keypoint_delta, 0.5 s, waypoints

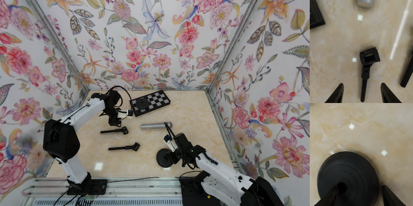R 94 764 222, -42 88 22, 74 19 65, 61. L -235 685 403, 15 99 3, 15 1 -99, 58. Camera 796, 0 77 64, 100 0 0

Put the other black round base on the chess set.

R502510500500499502499499503 L465521487471501483465506492
